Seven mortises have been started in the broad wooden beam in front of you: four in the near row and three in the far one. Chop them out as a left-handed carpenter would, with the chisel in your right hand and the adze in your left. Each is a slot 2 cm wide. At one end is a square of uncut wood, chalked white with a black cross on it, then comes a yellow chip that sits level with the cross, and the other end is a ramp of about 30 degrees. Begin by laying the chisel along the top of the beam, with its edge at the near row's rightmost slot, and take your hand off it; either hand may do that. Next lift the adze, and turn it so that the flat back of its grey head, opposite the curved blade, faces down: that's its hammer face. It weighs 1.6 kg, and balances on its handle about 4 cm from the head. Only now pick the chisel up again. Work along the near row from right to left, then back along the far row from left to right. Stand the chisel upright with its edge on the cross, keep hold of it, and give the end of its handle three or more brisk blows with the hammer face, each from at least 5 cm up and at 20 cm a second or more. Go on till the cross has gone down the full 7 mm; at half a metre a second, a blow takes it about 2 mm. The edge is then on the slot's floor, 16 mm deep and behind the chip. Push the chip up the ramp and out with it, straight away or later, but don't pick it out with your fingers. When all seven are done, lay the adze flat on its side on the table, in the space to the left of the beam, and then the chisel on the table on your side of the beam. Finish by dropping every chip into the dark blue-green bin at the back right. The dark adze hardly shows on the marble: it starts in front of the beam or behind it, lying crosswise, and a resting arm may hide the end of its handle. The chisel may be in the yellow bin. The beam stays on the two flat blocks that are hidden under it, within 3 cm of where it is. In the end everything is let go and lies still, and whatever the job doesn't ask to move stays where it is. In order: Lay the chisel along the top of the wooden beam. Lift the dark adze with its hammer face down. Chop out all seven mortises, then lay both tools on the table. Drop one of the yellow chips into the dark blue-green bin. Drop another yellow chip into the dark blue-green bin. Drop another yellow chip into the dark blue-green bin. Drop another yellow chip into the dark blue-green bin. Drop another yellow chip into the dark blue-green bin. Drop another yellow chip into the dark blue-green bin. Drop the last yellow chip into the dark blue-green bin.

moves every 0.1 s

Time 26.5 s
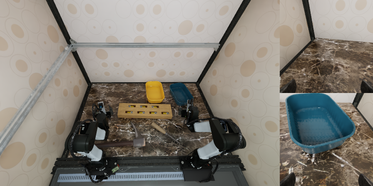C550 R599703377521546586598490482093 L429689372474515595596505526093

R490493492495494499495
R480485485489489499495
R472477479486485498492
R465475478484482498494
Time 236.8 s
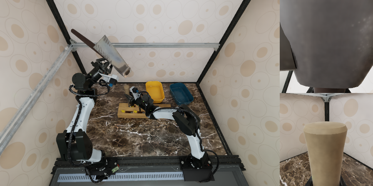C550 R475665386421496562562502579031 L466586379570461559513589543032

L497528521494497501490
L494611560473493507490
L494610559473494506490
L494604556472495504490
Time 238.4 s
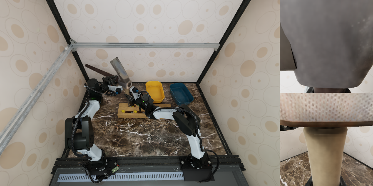C550 R475665386421497562562502579031 L462640400563501578503600496032

L508523495500507505490
L508524496497507504490
L508525496495506503490
L507526498494505503490
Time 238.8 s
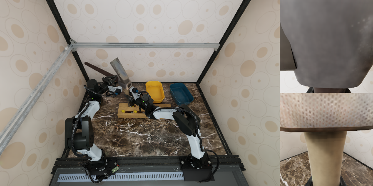C550 R475665385421497561561501579031 L462639399564498577501600501032

L506526499493505502490
L506525499493504502490
L506525499493504502490
L506484496503504500490
L508397475525506494490
L508398475524506495490
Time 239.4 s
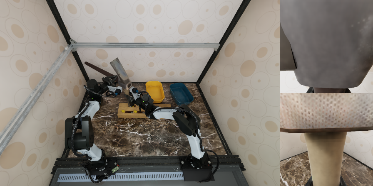C550 R475665385421497561561501579031 L462639399565498576501600501032

L507401476524506495490
L508320438545507489490
L504320441544505487490
L502326443543503486490
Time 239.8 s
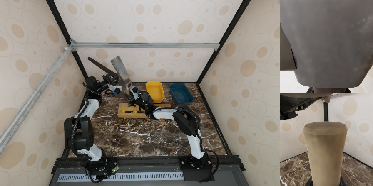C550 R476665386422497562562503578031 L465633397572497570501600504032

R498500498 L499343445541500487490
R498500498 L498363447536499487490
R498500498 L496376452531498487490
R498500499 L495381457528497486490
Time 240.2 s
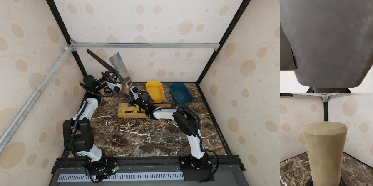C550 R476665386422497562562503578031 L467622394574488566502599516032

L494385458527496487490
L493391460526496488490
L495371441534498486490
L495392449529499487490
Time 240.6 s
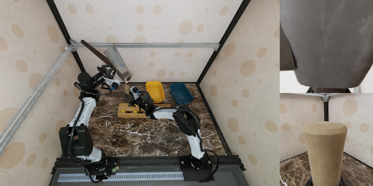C550 R476665386422497562562503578031 L467600386574474562506595532032

L495421462523498489490
L494455481513498490490
L492485503501498490490
L489506522491498489490
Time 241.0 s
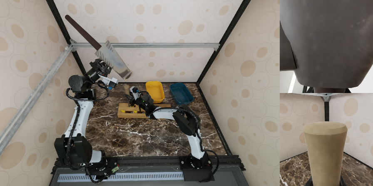C550 R476665386421497562562503579031 L469579370576458550506580559032

L487516534484497488490
L486517536483497487490
L486515533485496488490
L487510526488495489490
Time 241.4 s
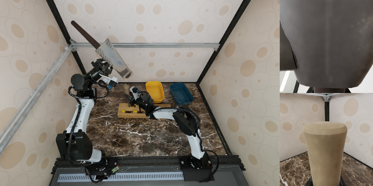C550 R475665386421497562562503579031 L469584376576461552510586549032

L488502515493494491490
L490494504500494494490
L494489496505495497490
L498488491508497500490
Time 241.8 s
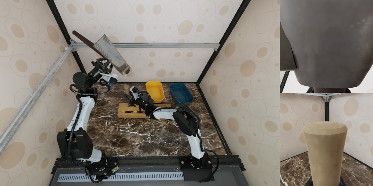C550 R475665386421497562562503579031 L465586381569461560515590541032

L501489489508499502490
L503491487508501503490
L504491487508501503490
L504492487507502503490
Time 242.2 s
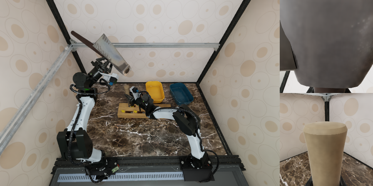C550 R475665386421497562562503579031 L465586382568460561515590542032

L504491487507502503490
L504491487507502503490
L504491487507502502490
L502526511497500504490
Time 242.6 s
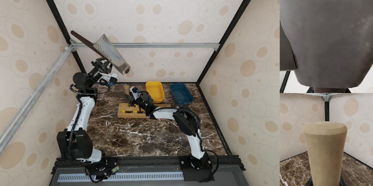C550 R475665386421497562562503579031 L465587382568460561514590542032

L499609551475496509490
L498606550475497508490
L497678565455496512490
L497643552461498508490
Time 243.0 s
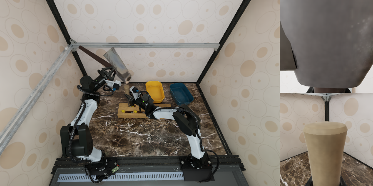C550 R475665386421497562562503579031 L464610391568477570506596526032

L499600532474500506490
L501584517479501506490
L504532503497504506490
R501498499 L507518499506506510490
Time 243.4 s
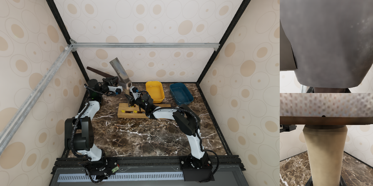C550 R475666386421498562562503579031 L462641399564503577507599490032

R501498499 L507518499505506509490
R501498499 L507520499504506508490
R501498499 L506520499503506507490
R501498499 L506520499503506507490
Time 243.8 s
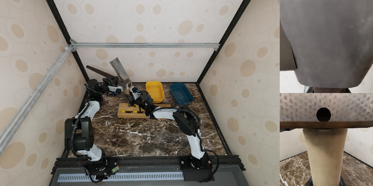C550 R475666386421498562562503579031 L463641399564502577505600493032

R500498499 L506520499502506507490
R500498499 L506521499501506506490
R501498499 L505522500499506505490
R501498499 L504523500497505503490
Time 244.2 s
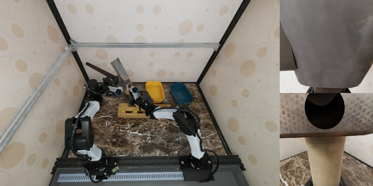C550 R475666386421498562562503579031 L463639399566499575501600500032

L504524500495504503490
L503524501494502502490
L502524501493502502490
L502524501493501502490
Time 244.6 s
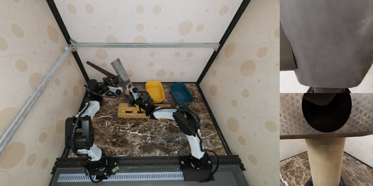C550 R475666386421497561561503579031 L464639399567498574501600502032

L501524501493501502490
L501523502493501502490
L502483498503501499490
L503396478524503494490
L503397478524503494490
L506319440544506489490
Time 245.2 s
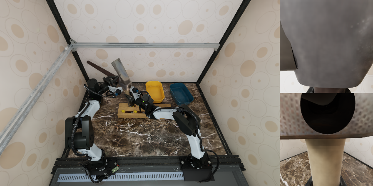C550 R475666386421497561561502579031 L464639399568500573500600501032

L505320440545506488490
L505324440544505487490
L503340440542504488490
L503357440538503489490
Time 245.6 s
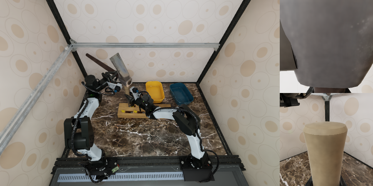C550 R475666386421497561561502579031 L465628398570492571501599510032

L502366442534503488490
L500368444533501488490
L500369445533501489490
L500375446533501490490
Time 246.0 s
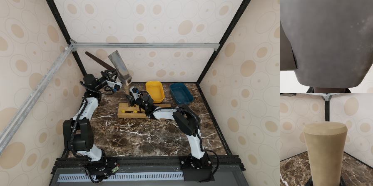C550 R475666386421497561561502579031 L465622397571489569503599512032

L500389450531501491490
L502377435536503490490
L501404446529503491490
L499435462520502492490
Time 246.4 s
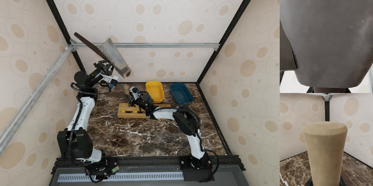C550 R475666386421497561561502579031 L466589381571465561508590542032

L497468481511501493490
L496496502500501493490
L494514519491501493490
L492522529485501491490
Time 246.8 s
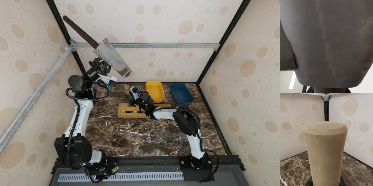C550 R476666386422497562562502578031 L468578371574456552507581559032

L492523531484500491490
L493521529486499492490
L493516522490498494490
L493508512494497495490
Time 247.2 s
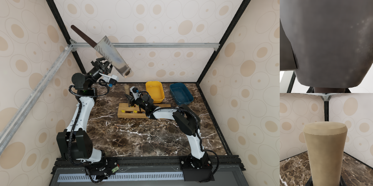C550 R476666386422497562562502578031 L467585379572460557512588546032

L495500503499497497490
L498494496503498499490
L501490491506499501490
L502491489507500502490
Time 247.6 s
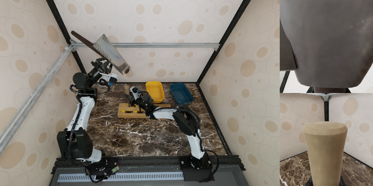C550 R476666386422497562562502578031 L465587382569460561515590542032

L503492489506501503490
L503492489506501503490
R502499500 L504492489506501503490
R505498500500500499490 L504492489506501503490
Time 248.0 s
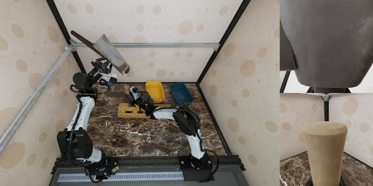C550 R476666386422497562562502578031 L465587382568460561514589542032

R507498499 L503492489506501502490
R506498499 L503492490505502502490
R506498500 L503492490505502502490
R504498500 L503492490505502502490
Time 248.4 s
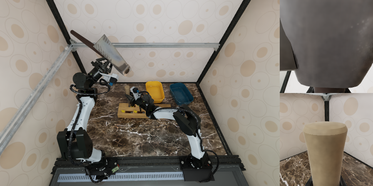C550 R476666386421497562562502579031 L465587382569460561513589543032

R504498500 L503492490505502501490
R504498500 L503492490505501501490
R504498500 L502492492504501501490
R503498500 L501493494504500500490
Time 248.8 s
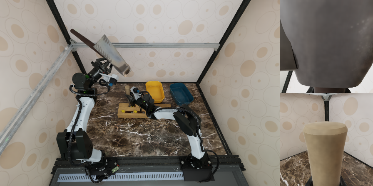C550 R477666385421498562562502579031 L466586380570460560513589544032

R502498501 L500495496504500500490
R501498501 L500496498503500500490
L499497499
L499497499
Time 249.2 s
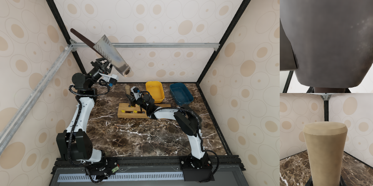C550 R477666386421498562562502579031 L466585379570460559513589544032

R500498500 L500497499
R499498500 L500497498
R499498500 L500497499
R499498500 L500497499
R499498500 L500497498
L500497498503500500490
R499498500 L500497498503500500490
R500498500 L500497498503500500490
L500496498503500500490
L500496498503500500490
L500496498503500500490
L500496498503500500490
L500496498503500500490
L500497498503500500490
R503498500500501500490 L505497498502498497490
R507499500 L510497499502496494490
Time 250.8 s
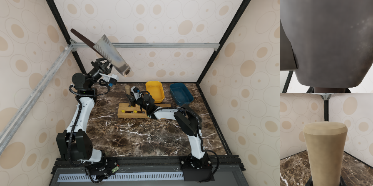C550 R477666386421498562562502579031 L466585379570460559514589544032

R510499501500502500490 L513497500500495491490
R513501501499503500490 L512498501499492488490
R514504501499503499490 L508501502498490487490
R514504501499503499490 L504500502497488487490
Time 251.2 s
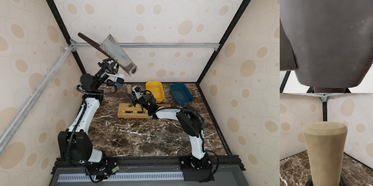C550 R480664386422498563563502578031 L474587381566456561521589541032

R514503501 L502496499498487487490
R513501501 L502491494500487487490
R513501501499503500490 L503486488504488488490
R512501500 L504481481507489489490
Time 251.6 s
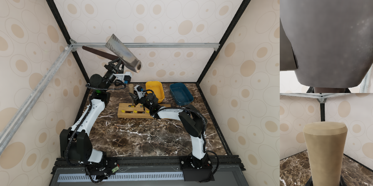C550 R484662386423497564564502577031 L478592387553458573528591531032

R512502499 L506476476509491490490
R513503499499502500490 L507471472512492490490
R513503500 L503467469514495493490
R513503500499503500490 L498465467517498496490
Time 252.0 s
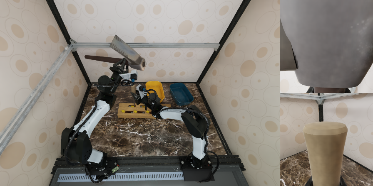C550 R487660386424497565565502576031 L481595389543460581533590527032

R512501500 L496463466518500499490
R512501499 L496463465519502500490
R511495498501502501490 L499463464520504501490
R510491497 L502463462520505502490
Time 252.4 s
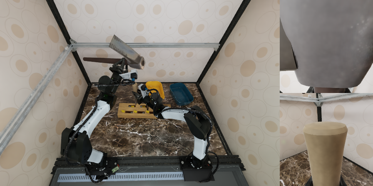C550 R490658385425496566566502575031 L480596390538460584533590528032

R508486495502501502490 L503462463520506502490
R507483495502501503490 L503461465520506501490
R514495496501499502490 L503462468519506500490
R520508498500498500490 L502467474518505499490
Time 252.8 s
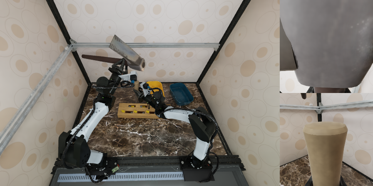C550 R493650384425491566566501575031 L481592384542458580531590531032

R521517499499497499490 L500472481516504497490
R518517500500496500490 L498477487514502496490
R512511497501495501490 L495477489513500495490
R509505495502495502490 L494477490513499494490
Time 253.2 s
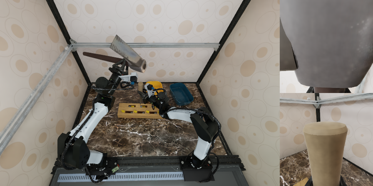C550 R500656385424495565565501576031 L482592383546458578530590531032

R507502494502496503490 L493477490513498494490
R505500495502497503490 L493477490513498494490
R504502496502497503490 L493477490513498494490
R503506497502498503490 L493476489513499494490
